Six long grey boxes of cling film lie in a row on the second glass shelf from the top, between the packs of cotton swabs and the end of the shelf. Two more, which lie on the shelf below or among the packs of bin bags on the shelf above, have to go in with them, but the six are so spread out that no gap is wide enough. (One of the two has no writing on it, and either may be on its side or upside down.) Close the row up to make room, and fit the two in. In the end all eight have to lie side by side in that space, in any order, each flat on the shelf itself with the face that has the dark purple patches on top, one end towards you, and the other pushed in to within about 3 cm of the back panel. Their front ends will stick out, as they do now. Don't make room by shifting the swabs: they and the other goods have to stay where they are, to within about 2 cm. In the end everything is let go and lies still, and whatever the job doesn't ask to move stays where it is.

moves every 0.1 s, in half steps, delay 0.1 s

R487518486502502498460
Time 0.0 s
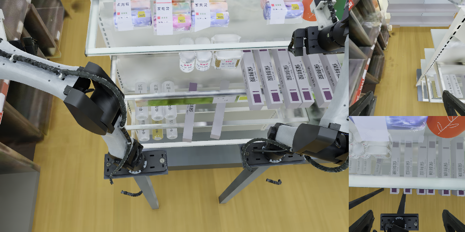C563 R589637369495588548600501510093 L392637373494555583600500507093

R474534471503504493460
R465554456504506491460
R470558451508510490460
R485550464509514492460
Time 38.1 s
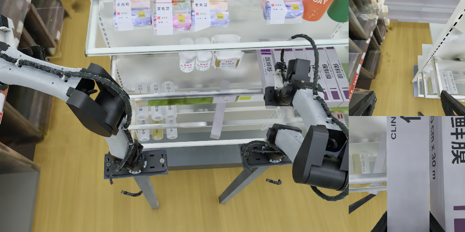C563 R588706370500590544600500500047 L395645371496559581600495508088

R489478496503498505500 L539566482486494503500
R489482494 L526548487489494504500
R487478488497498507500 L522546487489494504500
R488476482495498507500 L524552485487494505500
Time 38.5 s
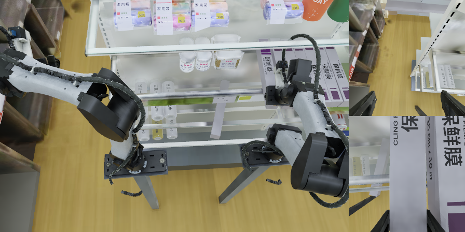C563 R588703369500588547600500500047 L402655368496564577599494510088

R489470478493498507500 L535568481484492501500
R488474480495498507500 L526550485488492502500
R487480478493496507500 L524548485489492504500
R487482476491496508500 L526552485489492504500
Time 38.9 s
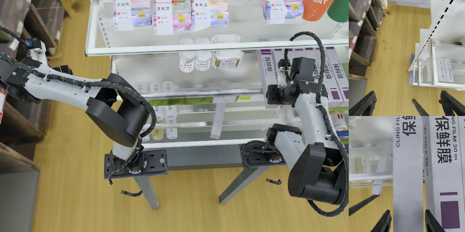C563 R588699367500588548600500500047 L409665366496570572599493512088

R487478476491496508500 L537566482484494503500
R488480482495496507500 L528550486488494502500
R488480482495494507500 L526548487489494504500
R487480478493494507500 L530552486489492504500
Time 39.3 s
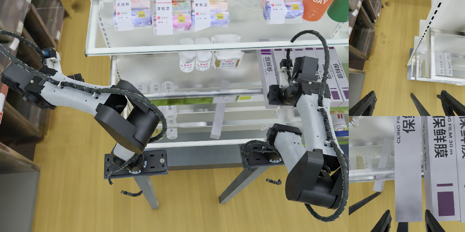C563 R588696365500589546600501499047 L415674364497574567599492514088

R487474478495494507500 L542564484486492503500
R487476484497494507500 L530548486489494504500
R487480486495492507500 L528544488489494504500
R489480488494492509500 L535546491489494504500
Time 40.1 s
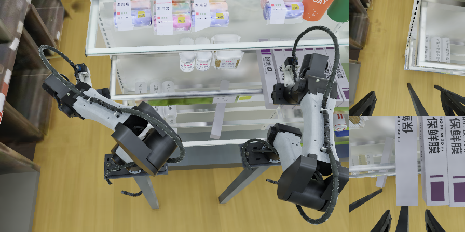C563 R589691362498590544600503500047 L433691360497582557599493515088

R489504488500486510500 L560542496487496505500
R486504491500486508500 L542534494491494504500
R486498501501486506500 L538528497491492504500
R487492509505488503500 L545528499491492504500
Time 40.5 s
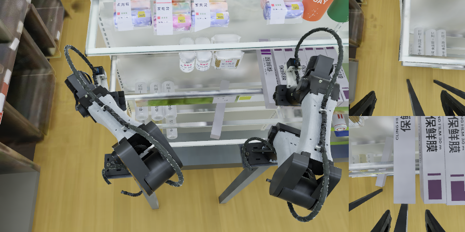C563 R590690361497589545600503501047 L443696360499585553599494511088

R493490514506490501500 L553526502493496505500
R493490514506492501500 L555526499493494505500
R492490512505492503500 L555526499493490505500
R489492508503492504500 L539520500495490505500
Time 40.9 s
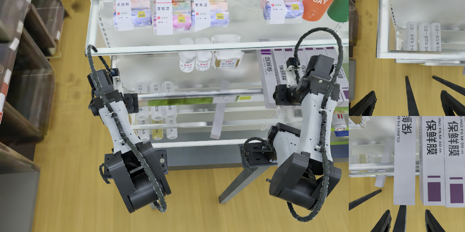C563 R590690362497588547600502503047 L455700360502587549600495505088

R489494506503492504500 L541520500497488505500
R489494506503492504500 L543518502499488506500
R489494506503494504500 L537514503501492506500
R489494506501494504500 L539516502504490507500
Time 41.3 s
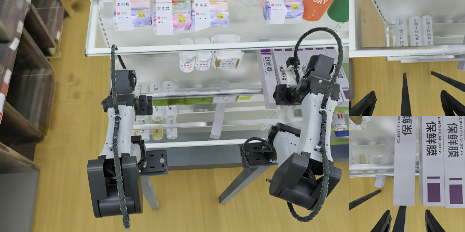C563 R590690362497588547600501503047 L467704360504589545600495499088

R489494506501494504500 L540518504505488507500
R491494506501494504500 L538516505505492507500
R491494504501494504500 L536518507507488507500
R491494504501494504500 L540522508509486506500
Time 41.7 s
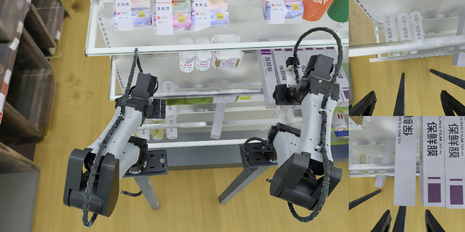C563 R590690362497588547600501504047 L477707359505589545600497496088

R491494506501494504500 L540520506511490506500
R491494504501494504500 L542522508515490505500
R491494504501494504500 L545522511519488504500
R491494506501494504500 L549520513521492504500
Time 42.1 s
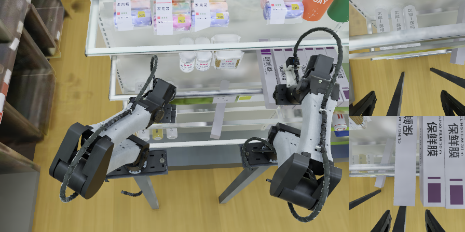C563 R590690362497588547600501504047 L486711357504589545600499492088

R491494504501494504500 L553524512523490504500
R491494504501494504500 L556526513527490501500
R491494506501494504500 L560524515531492500500
R491494506501494504500 L562526512534492497500
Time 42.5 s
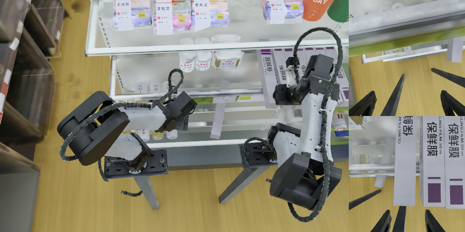C563 R590690362497588547600501504047 L496718354503588547599504486088

R491494504501494504500 L562528512536492495500
R491494504501494504500 L554520514533490491500
R491494506501494504500 L554522516535490489500
R491494504501494504500 L562524514536492487500
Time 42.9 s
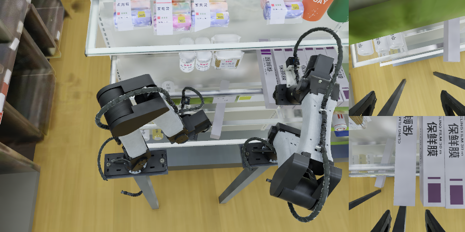C563 R590690362497588547600501504047 L505726351503584554598507483088

R491494506501494504500 L556518513533494489500
R491494506501494504500 L556524513532494487500
R491494506501494504500 L555528511534496485500
R491494504501494504500 L541528510531496490500
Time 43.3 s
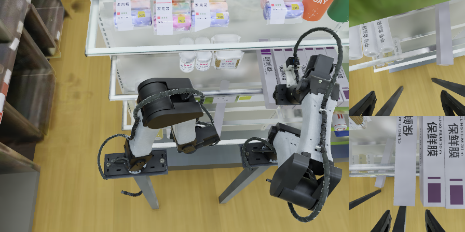C563 R590690362497588547600501504047 L514735350506578563598507481088

R491494504501494504500 L538536509531496490500
R491494506503494504500 L543538512532496486500
R491494504503496504500 L539536511530496488500
R491494506503496504500 L536542509530498488500
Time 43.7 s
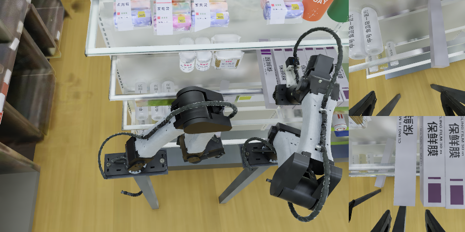C563 R590690362497588547600501504047 L520744348509573568598507479088

R491494504501496504500 L537542513532498487500
R493494504501496504500 L535548511530498488500
R493494504501496504500 L533548514531498490500
R493494504501496504500 L540546517530498488500
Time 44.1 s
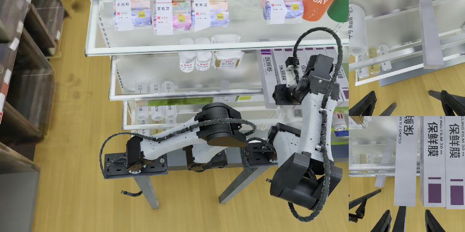C563 R590690363497588547600501504047 L527755347515566574597504477088

R493494504501496504500 L538548519531498490500
R493494504501496504500 L522534518527498495500
R493494504501496504500 L519522523526498497500
R493494504 L515512526524498499500
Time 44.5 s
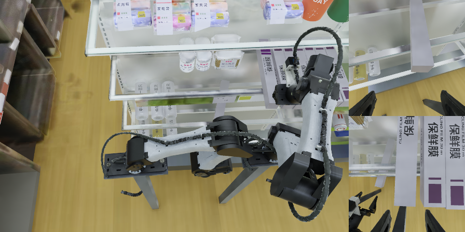C563 R590690363496588547600502505047 L536764348520559578597499476088

R494496501 L513514526522498500500
R496498499 L507514523521498502500
L500510522519496504500
L493508524518496507500
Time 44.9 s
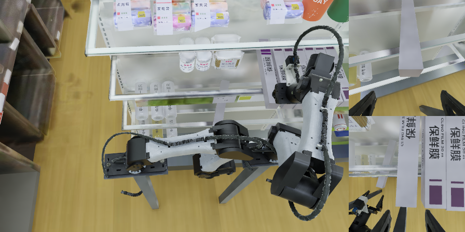C563 R589689363495588548600503506047 L542768350524554581597496474088

L490504522518496507500
L488504521516496507500
L487506519516494507500
L483504518514494507500
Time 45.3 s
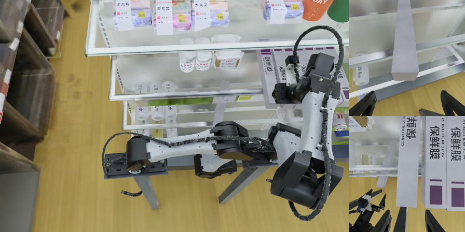C563 R589689363495588548600503506047 L544770351525552582596496473088

L478502513512496510500
L473500507508496511500
L473498507508496511500
L473498507508496511500
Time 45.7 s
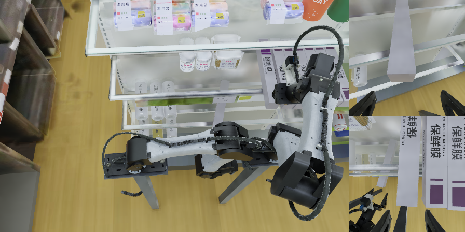C563 R589689363494588547600503506047 L545771352525551582596496473088

L471500508508496511500
L471498508508496511500
L471498508508496511500
L473498507508496511500
L473498507508496509500
L473498507508496509500
L475498507508496509500
L475498507510496508500
L475498507510496508500
L475498507508496509500
L475498509508496509500
L475498507508496509500
L475498507510496508500
L475498507510496508500
L476496515516494507506
L476494523524492507506
L476494533532490506500
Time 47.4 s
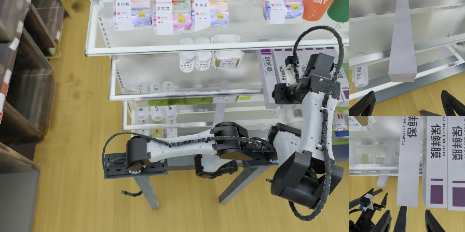C563 R589689363494588547600503506047 L545771352525550583596497472091

L475492540536488505500
L478492543533488504500
L480490541529490502500
L485496540523492504500
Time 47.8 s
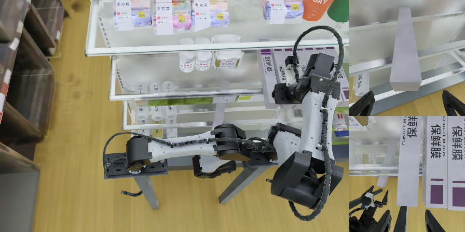C563 R589689363494588547600503506047 L545772357524540589597500474093

L489500537519494504500
L491506536511496504500
L493510534507498505500
L494512530503500504500
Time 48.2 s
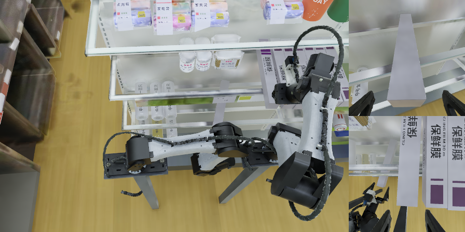C563 R589689363494588547600503506047 L546773362524535591597500475093

L493512524
L489512518
L489512518
L487512519
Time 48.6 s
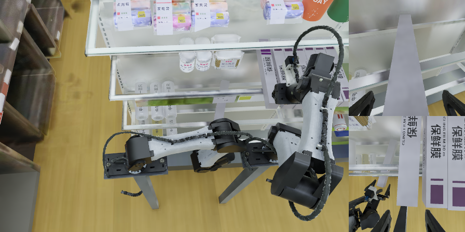C563 R589689363494588547600503506047 L547773365525536590597500474093

L487512519503496504500
L485512515
L484510509
L480510504
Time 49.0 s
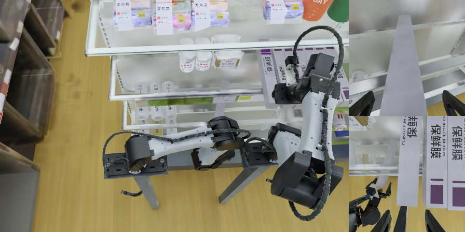C563 R589689363494588547600503506047 L549774368525535590597499474093

L478508502501498506500
L478508502
L478508502501498506500
L480506504
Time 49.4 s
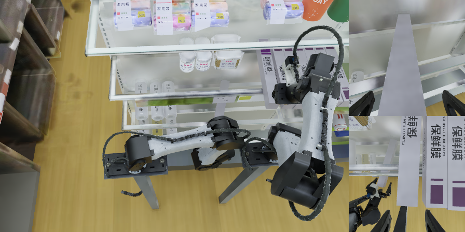C563 R589689363494588547600503506047 L549774368525536590596499474093

L480506504503496504500
L480506504503496504500
L480506504503496504500
L478506502503496505500
L478506502503496505500
L478506502503496505500
L478506502503496504500
L478506502503496504460
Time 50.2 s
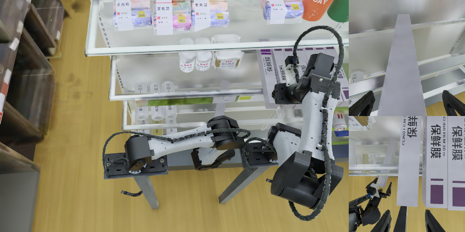C563 R589689363494588547600503506047 L549774368525536590596499473093

L480506502503496504460
L482504504503496504460
L482502504503496504460
L482502504503496504460
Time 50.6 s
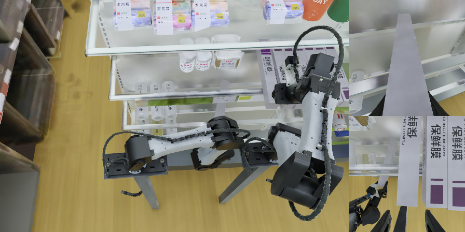C563 R589689363494588547600503506047 L548775368525536590596499473042

L484502503503496504462
L484502503503496504462
L484502503503496504462
L484502503
L484502503
L484502503
L484502503
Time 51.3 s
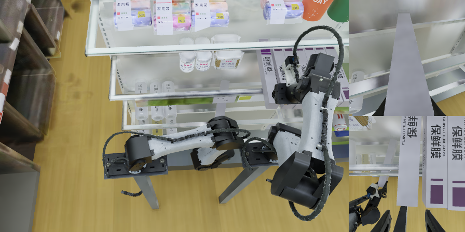C563 R589689363494588547600503506047 L548775368525536590596500473039

L486486503
L486472503
L491456504
L501444506
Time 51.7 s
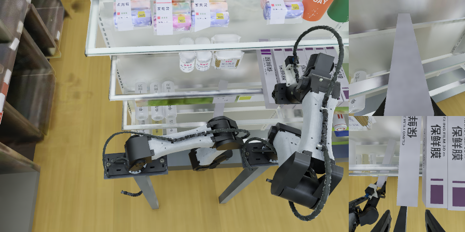C563 R589689363494588547600503506047 L545774367524536590596501473039

L514448507
L526454509504496491490
L533460510506498489490
L531462510506498487490
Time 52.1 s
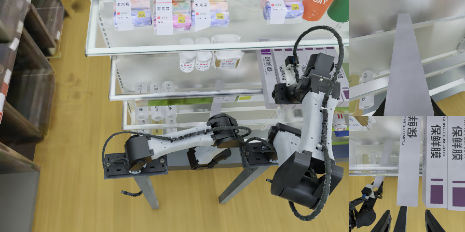C563 R589689363494588547600503506047 L542772367522539590596506474039

L533462510506498487490
L533462510506498487490
L531462510506498487490
L531462510506498487490
L531462510506498487490
L533462510506498487490
L533462510506498487490
L530464508506498487490
L526470507504498489490
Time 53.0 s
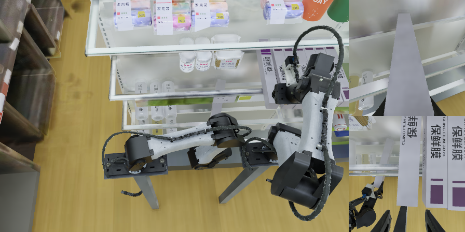C563 R589689363494588547600503506047 L543772367522538590596505474039

L524472507504498489490
L522472508504498489490
L522472508504498489490
L524472507504498489490
L524472506504498489490
L522472506504498489490
L522472506504498489490
L524472506504498489490
L524472506504498489490
L524472506504498489490
R500500500500500500540 L508454488501498484490
R500500502502500500540 L494436469496498478490
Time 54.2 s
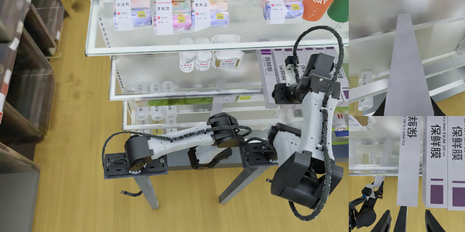C563 R589689363494588547600503506056 L543771367522538590596505474039

R500500500500500500521 L494442471496498480490
L497440462491498475490
L491440457488496472490
L479430447482496471490
